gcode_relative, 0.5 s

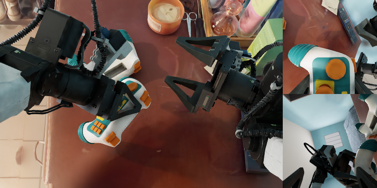R 312 -113 199, 51 86 -7, -28 9 -96, 89. L 271 -20 124, 4 -75 -66, -57 -56 60, 64. Camera 3 0 703, 44 -8 -89, -4 -100 7

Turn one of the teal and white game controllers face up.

T1 G91 G1 X0.0 Y0.0 Z0.0 A0.0 B0.0 C0.0 S89.7
T2 G91 G1 X-23.5 Y-10.0 Z-24.9 A12.9 B-8.9 C-14.3 S47.9
